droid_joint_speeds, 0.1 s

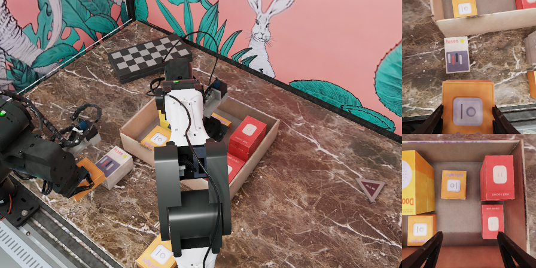R joints 43 112 94 -49 19 38, 376 -30 117, 47 1 -88, 2 -100 0, 83. L joints -78 66 48 -61 -26 -70, 116 118 117, 46 -7 -89, -10 -99 2, 62. Camera -98 -377 813, 52 39 -76, 60 -80 0

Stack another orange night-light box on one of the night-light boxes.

[-0.07, 0.74, 0.99, -0.03, 0.06, -0.16, 0.12, 0.17, 0.07, -0.23, 0.32, 0.03, 0.09, 0.42]
